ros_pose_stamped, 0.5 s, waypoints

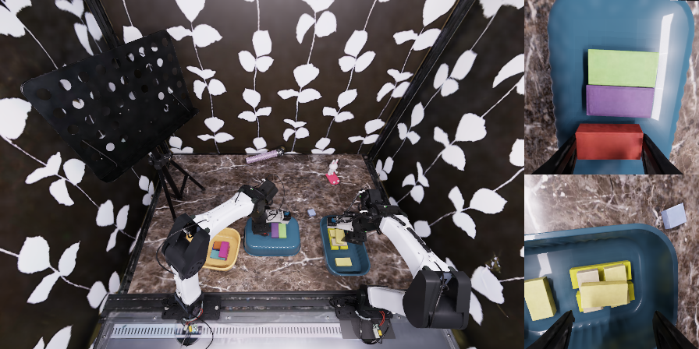R 249 -272 98, 20 23 -95, 98 -14 17, 73. L 270 46 92, 2 -22 -97, -100 -1 -2, 62. Camera -101 71 899, 62 -2 -78, -1 -100 2
right_pose: {position: {x: 0.2491, y: -0.2722, z: 0.0978}, orientation: {x: -0.739, y: -0.656, z: -0.152, w: 0.021}}
right_gripper: {position: 0.0729}
left_pose: {position: {x: 0.2696, y: 0.0460, z: 0.0916}, orientation: {x: 0.705, y: -0.700, z: 0.085, w: 0.073}}
left_gripper: {position: 0.0616}

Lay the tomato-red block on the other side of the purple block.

right_pose: {position: {x: 0.2489, y: -0.2729, z: 0.0672}, orientation: {x: -0.746, y: -0.655, z: -0.108, w: 0.051}}
right_gripper: {position: 0.0743}
left_pose: {position: {x: 0.2638, y: 0.0387, z: 0.0881}, orientation: {x: 0.703, y: -0.702, z: 0.081, w: 0.082}}
left_gripper: {position: 0.0512}
